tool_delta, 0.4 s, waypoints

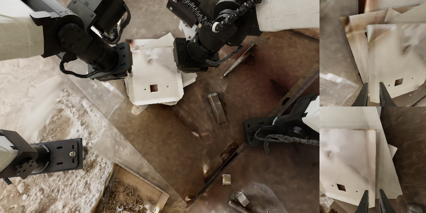R 56 463 202, -28 96 -4, 95 28 10, 16. L -94 462 188, 29 96 3, 95 -29 10, 17. Camera 516, -1 98 21, 100 1 0

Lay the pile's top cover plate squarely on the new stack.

R501504513500500500499 L502497513501499501499
